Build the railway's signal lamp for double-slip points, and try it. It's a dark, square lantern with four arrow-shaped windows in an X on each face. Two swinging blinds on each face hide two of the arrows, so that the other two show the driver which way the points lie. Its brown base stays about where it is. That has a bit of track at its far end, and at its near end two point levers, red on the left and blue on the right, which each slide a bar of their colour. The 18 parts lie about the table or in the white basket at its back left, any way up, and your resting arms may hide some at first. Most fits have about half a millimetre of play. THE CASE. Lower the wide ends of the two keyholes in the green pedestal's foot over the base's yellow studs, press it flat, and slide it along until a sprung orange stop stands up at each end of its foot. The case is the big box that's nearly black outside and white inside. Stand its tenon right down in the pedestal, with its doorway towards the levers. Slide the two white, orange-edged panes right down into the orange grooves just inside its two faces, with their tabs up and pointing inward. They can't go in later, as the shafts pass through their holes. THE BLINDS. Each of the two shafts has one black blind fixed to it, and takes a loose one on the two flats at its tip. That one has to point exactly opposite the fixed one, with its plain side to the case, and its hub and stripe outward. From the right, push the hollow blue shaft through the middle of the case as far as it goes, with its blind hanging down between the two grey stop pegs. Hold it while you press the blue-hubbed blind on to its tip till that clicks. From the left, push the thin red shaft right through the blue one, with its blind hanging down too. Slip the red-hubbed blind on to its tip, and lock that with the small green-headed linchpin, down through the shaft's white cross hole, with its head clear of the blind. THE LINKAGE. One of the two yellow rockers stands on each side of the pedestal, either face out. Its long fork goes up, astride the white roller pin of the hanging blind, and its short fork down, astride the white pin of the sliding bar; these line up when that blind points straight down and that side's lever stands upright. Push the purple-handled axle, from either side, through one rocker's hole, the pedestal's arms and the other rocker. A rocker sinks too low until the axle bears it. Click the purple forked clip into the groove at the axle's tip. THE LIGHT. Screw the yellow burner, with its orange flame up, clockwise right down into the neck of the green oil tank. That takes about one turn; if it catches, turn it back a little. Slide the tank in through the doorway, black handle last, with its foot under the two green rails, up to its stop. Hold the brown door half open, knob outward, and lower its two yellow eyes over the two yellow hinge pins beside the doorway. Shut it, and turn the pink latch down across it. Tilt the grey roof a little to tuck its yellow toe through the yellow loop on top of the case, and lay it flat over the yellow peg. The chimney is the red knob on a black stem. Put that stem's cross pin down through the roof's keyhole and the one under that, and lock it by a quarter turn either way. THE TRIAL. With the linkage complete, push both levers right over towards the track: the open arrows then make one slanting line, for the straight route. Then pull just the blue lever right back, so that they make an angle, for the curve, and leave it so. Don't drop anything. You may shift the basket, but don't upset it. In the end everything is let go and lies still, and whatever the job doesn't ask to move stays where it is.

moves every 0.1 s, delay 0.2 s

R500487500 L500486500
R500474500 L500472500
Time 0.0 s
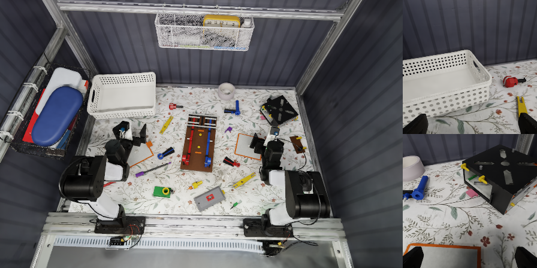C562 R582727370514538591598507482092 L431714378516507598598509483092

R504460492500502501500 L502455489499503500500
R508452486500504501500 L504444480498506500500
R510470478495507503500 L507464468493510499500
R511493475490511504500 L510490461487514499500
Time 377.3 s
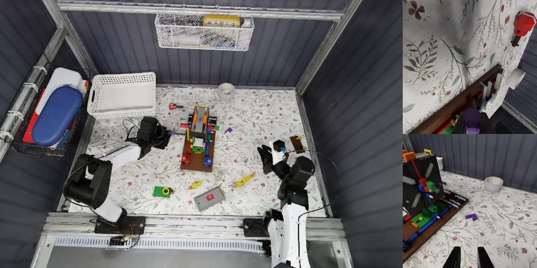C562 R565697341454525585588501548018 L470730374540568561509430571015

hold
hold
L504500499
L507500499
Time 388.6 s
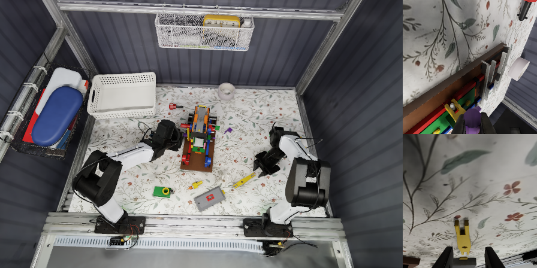C562 R570739327471593479552497415033 L485729372540567562509430570015

R497510506504500500500
R497509506504500500500
R497510505503500500500
R496511505
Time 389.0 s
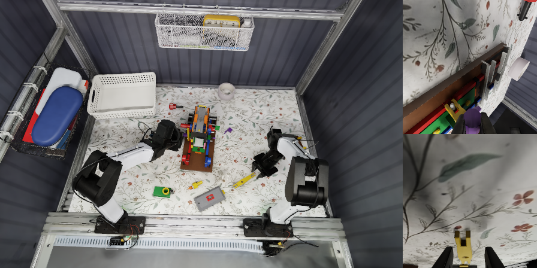C562 R569742327471593480553498415033 L485729372540567562509430570015

R496511504
R496509504
R497506505503500499500
R498503506503500499500
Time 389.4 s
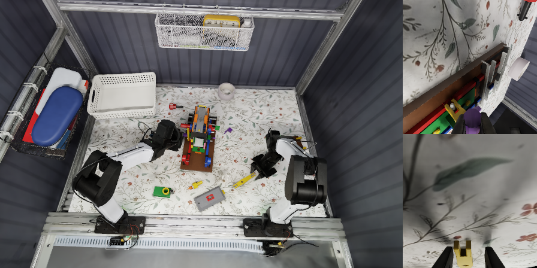C562 R568745326470593479553498415033 L485729372540567562509430570015

R499502506
R500502505
R500502504
R500502503
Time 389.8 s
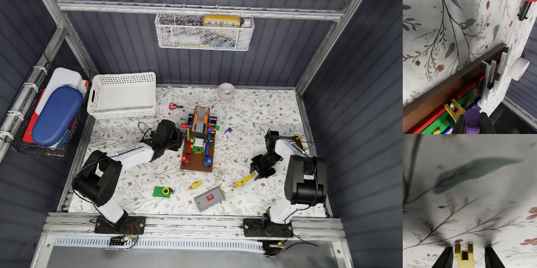C562 R568745327471594480553499415033 L485729372540567562509430570015

R500501503
R500501503
R500501503502500500485
R500501503502500500485
R500501502501500499491
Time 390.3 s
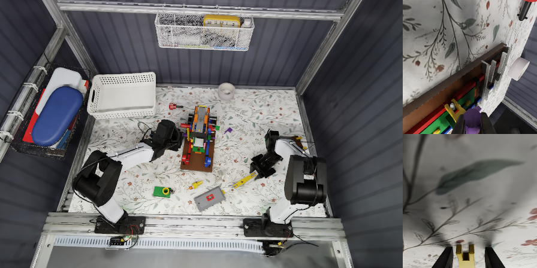C562 R567745327470594481552500415028 L485729372540567562509430570015

R500501502
R500501502
R500501502
R500501502501499500495
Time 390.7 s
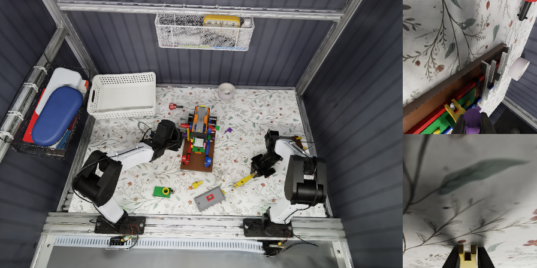C562 R567745327470594481552499414019 L485729372540567562509430570015

R500501502501499500495
hold
R500501502
R500501502
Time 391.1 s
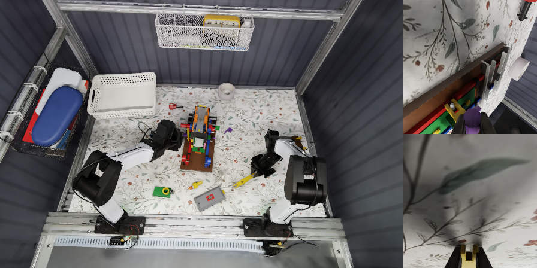C562 R567745327470594481552499414016 L485729372540567562509430570015

R501501502
R500501502501500500494
R500501502501500500494
R500501502501500500495
R500501502501500500504
R500501502
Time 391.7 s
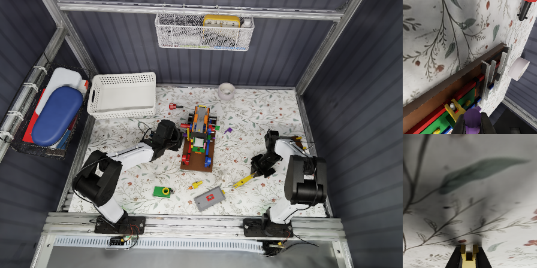C562 R567745328470594481552500415015 L485729372540567562509430570015

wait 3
R500501502
hold
hold
R500501502
hold
R499488503
R497474505
R495470508507494501500
R494468509512489503500
R494471505515485504500
R493473505517482505500
R492476506517481505500
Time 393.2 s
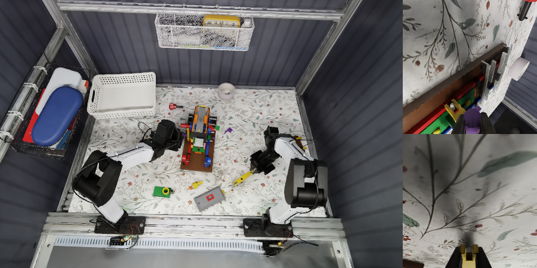C562 R566740331471595489558508419015 L485729372540567562509430570015

R490478507518480506500
R489480507519479506500
R489480508520479507500
R488479509520479507500
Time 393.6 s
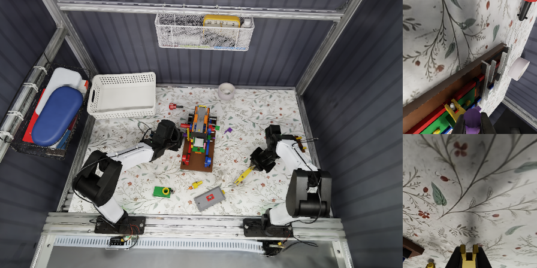C562 R563734334469595501573525436015 L485729372540567562509430570015

R488479511521479507500
R488479512521479507500
R488479512522479507500
R487478512522479508500
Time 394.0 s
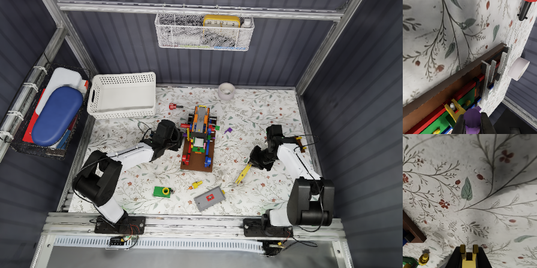C562 R561730337464593511582537457015 L485729372540567562509430570015

R487478513523479508500
R487477514523479508500
R487477514523478507500
R486477514523478507500
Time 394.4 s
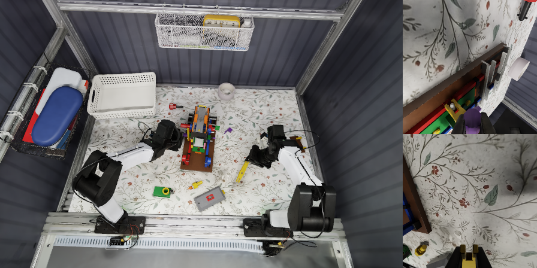C562 R558727340456588520586547481015 L485729372540567562509430570015

R486477514524478508500
R486477514524479508500
R486477515525479508500
R486476515525479508500
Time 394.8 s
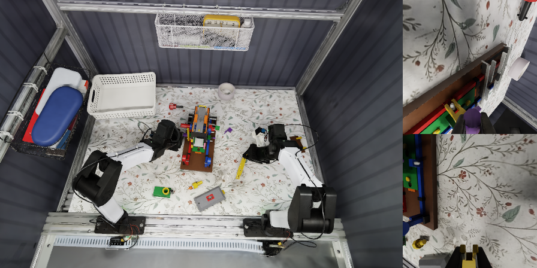C562 R555725344449582525586552505015 L485729372540567562509430570015

R486476516525479509500
R486478516525478509500
R485480516524478509500
R485482516524478508500
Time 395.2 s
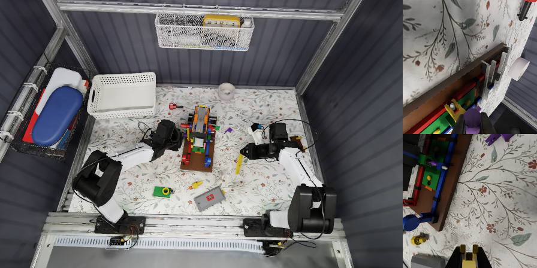C562 R551721348439573531578552535015 L485729372540567562509430570015

R485480517524478508500
R484479518525478509500
R484477519526478509500
R484476520527478509500
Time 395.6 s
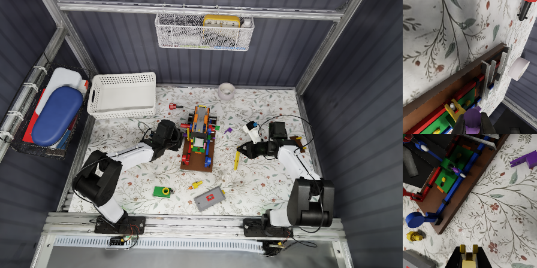C562 R547721351430566529568548555015 L485729372540567562509430570015

R484476520527478510500
R484476520527478510500
R484478518526478510500
R485478517526479510500
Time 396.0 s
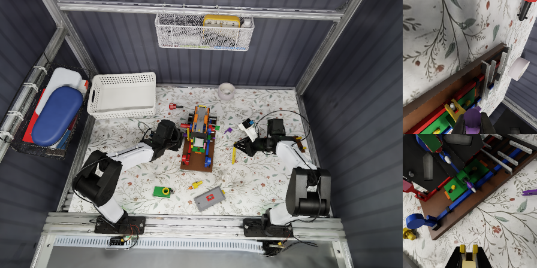C562 R544720356422556527554538575015 L485729372540567562509430570015

R484478516526478510500
R482478514526478510500
R482479513525478510500
R481480510524478510500
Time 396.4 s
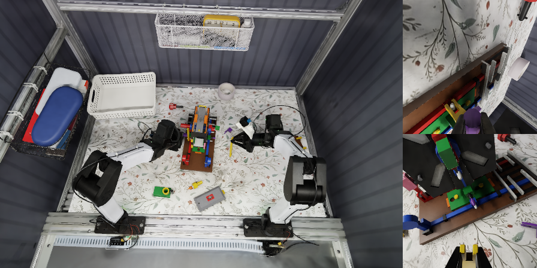C562 R540719362414546521534520592015 L485729372540567562509430570015

R481481508522478510500
R486482503516484509500
R486483500510489508500
R488484497505494507500
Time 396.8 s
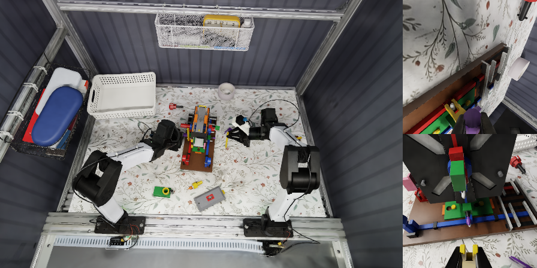C562 R535718367410540514517503599015 L485729372540567562509430570015

R487484499502496506500
R488485501501498505500
R489486502501499505500
R490487503500500505500
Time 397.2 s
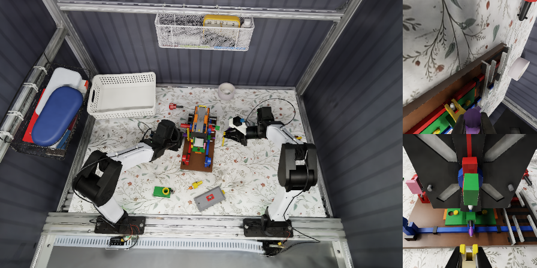C562 R531717366408539511512499599015 L485729372540567562509430570015

R490488502500500505500
R493489501499500504500
R496490499498500504500
R499490499498500503500
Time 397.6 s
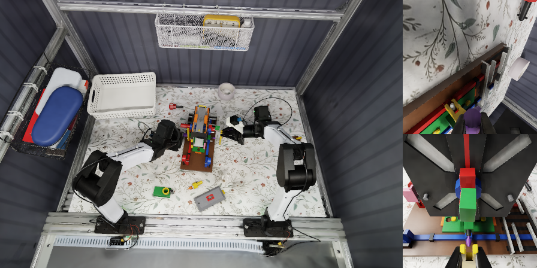C562 R528716367408537512512498599015 L485729372540567562509430570015

R500490499499500503500
R500490498499499503500
R500490499499499503500
R500490498499499503500
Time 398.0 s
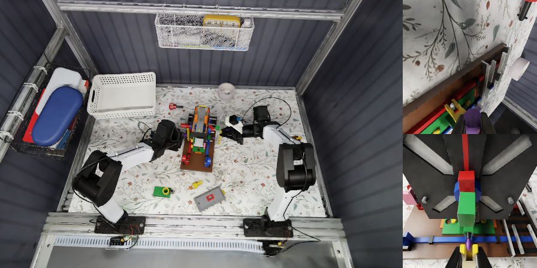C562 R528716367408537512512499599015 L485729372540567562509430570015

R500490499500499503500
R500491500
R500492501
R500494502
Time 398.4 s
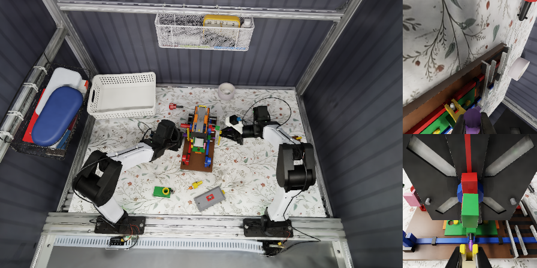C562 R528716366407536510511501599015 L485729372540567562509430570015

R501496501
R501497501
hold
hold
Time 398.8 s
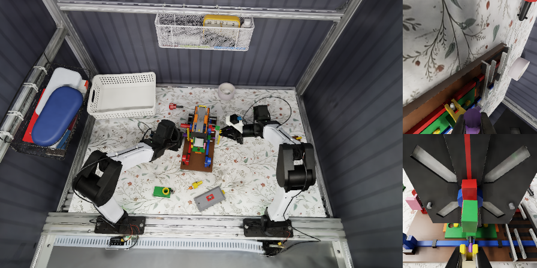C562 R528715366407535510511500599015 L485729372540567562509430570015

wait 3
L498500501
L497500501
L497500501
L497500501
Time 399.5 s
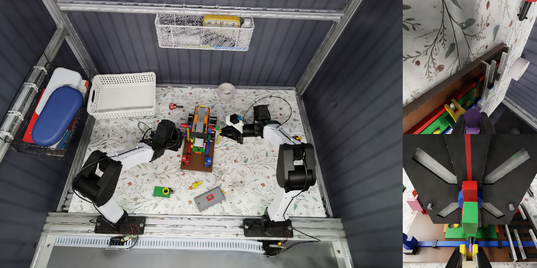C562 R528714366407534510511500599015 L485729372540567562509430570015

L497500501
L498500501
L498500501
L498500501
L498500501
L498500501
hold
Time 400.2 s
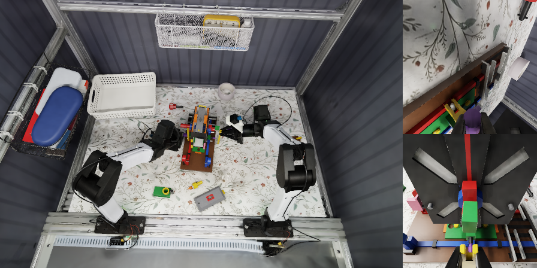C562 R528714366407534510511500599015 L485730372541567562508429570015

hold
hold
hold
R502500500
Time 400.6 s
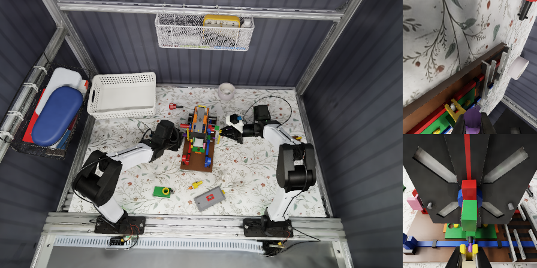C562 R528714366407535510510500599015 L485730372541566562508429570015

R504499501
R504499501
R504500502500501499500
R502502500
R500503499
R500503499
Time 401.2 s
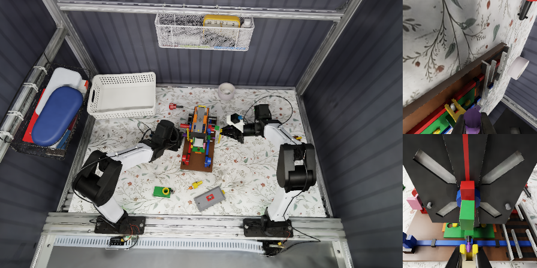C562 R528713367407535510511499599015 L485730372542566562508429570015

R500503499
R500503500
R501504500
R501503500
R501504499
R500504499
R500504499
R500503499
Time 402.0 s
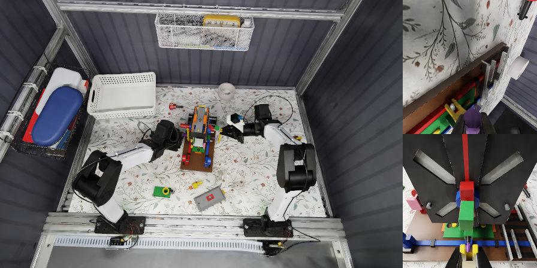C562 R529713367407535511511498599015 L485730372542566562508429570015

hold
hold
R498500500
R496500500
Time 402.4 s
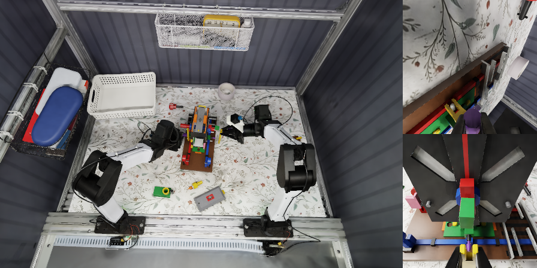C562 R529714367407535511511499599015 L485730372542566562508429570015

R495500500
R494500500
R493500500
R492499500
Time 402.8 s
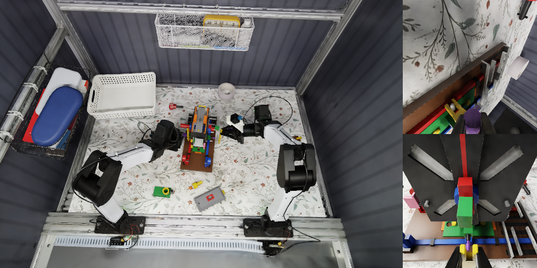C562 R528714367407535512512500599015 L485730372542566562508429570015

R492499500
R493499500
R494499500
R496499500
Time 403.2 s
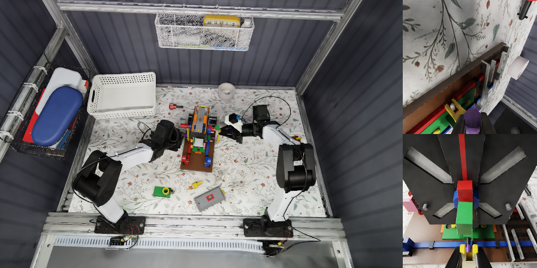C562 R527714367407535512512500599015 L485730372542566562508429570015

R497499500
R497499499
R497499499
R497499499
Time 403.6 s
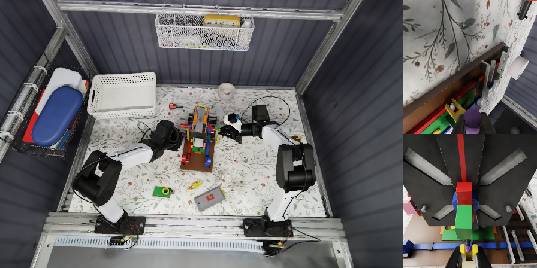C562 R526714368407535512512500599015 L485730372542566562508429570015

hold
hold
hold
hold
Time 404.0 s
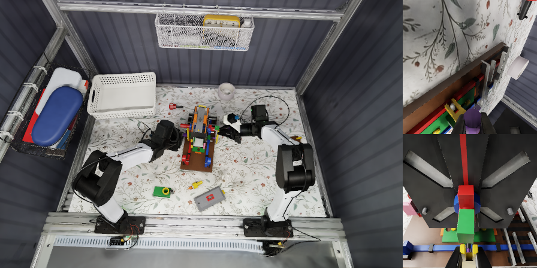C562 R526714368407535511512499599015 L485730372542566562508429570015

R499501500
R497500500
R496500500
R495500501
R495500501
R495500502
R495500502
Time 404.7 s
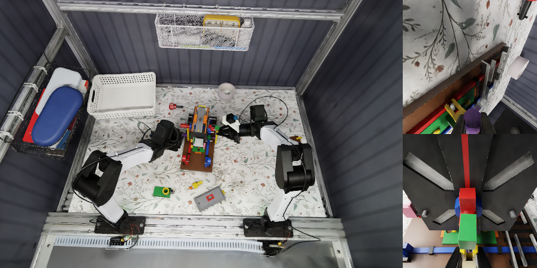C562 R524714367407535511511499599015 L485730372542566562508429570015

R494500502
R496500502
R498500502
hold
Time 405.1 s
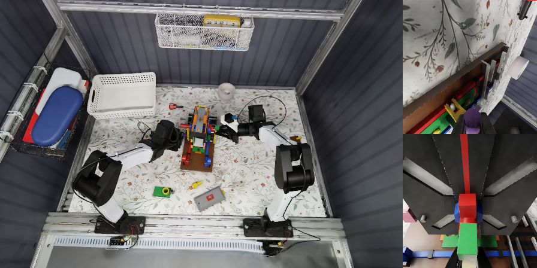C562 R522714367407535511511499599015 L485730372542566562508429570015

hold
hold
R498501502
R495501502501501499500
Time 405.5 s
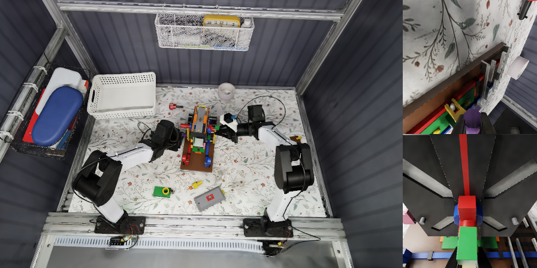C562 R522714368407535511512500599015 L485730372542566562508429570015

R492501502
R491500502
R494500502
R497500502
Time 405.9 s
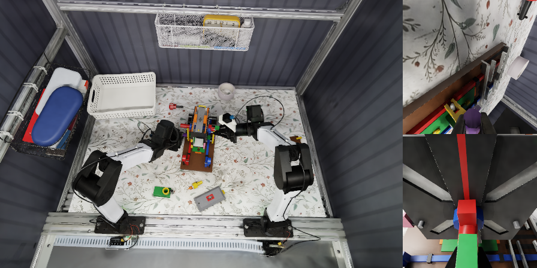C562 R520714368407536511512499599015 L485730372542566562508429570015

R499500502
hold
hold
hold
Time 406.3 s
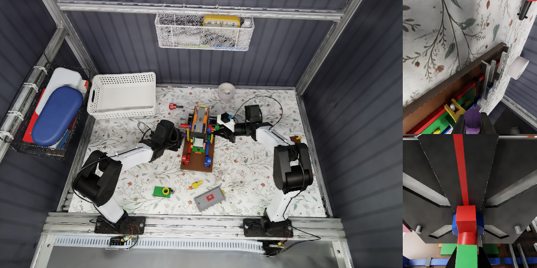C562 R519714368407536511512500599015 L485730372542566562508429570015

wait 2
R499500501
hold
R499501500
hold
R499501500
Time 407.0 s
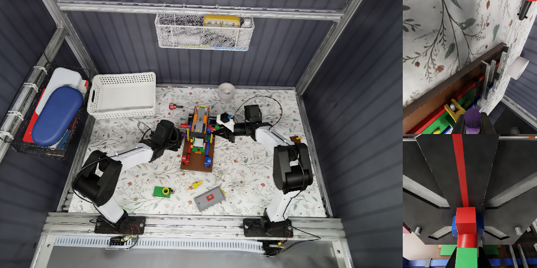C562 R519714368407536512512499599015 L485730372542566562508429570015

hold
R498501500
R498501500
hold
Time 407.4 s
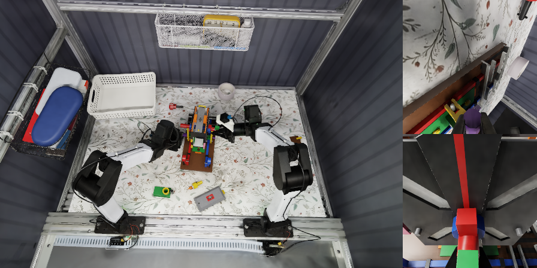C562 R519714368407536512512499599015 L485730372542566562508429570015

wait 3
R500500501
R502500501
R502500501500501500514
R502500501500501500509
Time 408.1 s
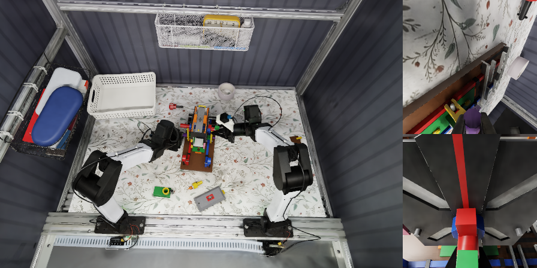C562 R518714368408536512513499599017 L485730372541566562508429570015

R502500500500500500505
R502500498
R501500497
R501500497
